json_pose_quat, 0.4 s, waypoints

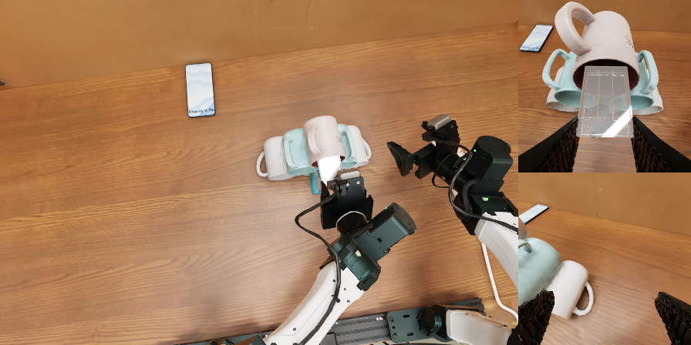R 423 -254 157, 80 33 -50, 38 -92 -1, 96. L 335 -58 175, 80 2 -60, 4 -100 2, 47. Camera 225 124 957, 20 -3 -98, -15 -99 0
{"right": {"position": [0.423, -0.254, 0.157], "rotation": [0.099, -0.851, -0.166, -0.489], "gripper": 0.096}, "left": {"position": [0.335, -0.058, 0.175], "rotation": [0.000, 0.893, 0.020, 0.449], "gripper": 0.047}}

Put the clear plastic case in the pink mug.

{"right": {"position": [0.423, -0.253, 0.157], "gripper": 0.097}, "left": {"position": [0.335, -0.058, 0.167], "rotation": [-0.010, 0.897, 0.016, 0.442], "gripper": 0.002}}
